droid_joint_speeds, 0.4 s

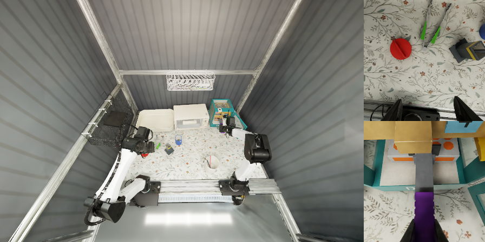R joints -3 103 58 -3 1 -1, 460 -327 78, 67 -5 -74, -5 -100 2, 22. L joints -13 58 64 -77 -7 -21, 197 282 205, 33 5 -94, 16 -99 1, 60. Camera -115 49 882, 63 0 -77, -1 -100 -1

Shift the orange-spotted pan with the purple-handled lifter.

[-0.01, 0.00, 0.00, 0.01, 0.00, -0.01, 1.00, 0.00, 0.00, 0.00, 0.00, 0.00, 0.00, 0.36]
